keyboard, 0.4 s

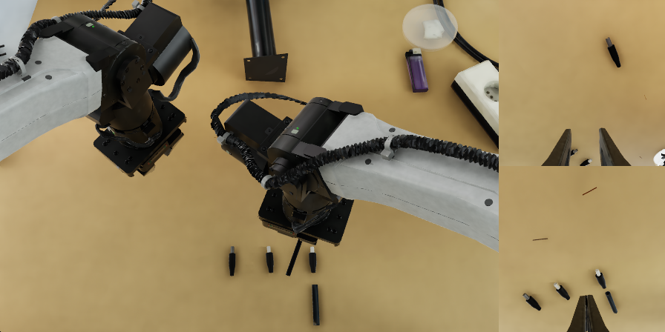R 64 649 186, 4 100 -5, 93 -6 -36, 3. L -140 624 284, 3 100 3, 65 -4 76, 27. Camera 711, -1 92 40, 100 1 0

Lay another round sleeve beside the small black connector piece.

R> a22 f15 s36 k2 q8 x3 L> a4 f6 w45 q11 x5
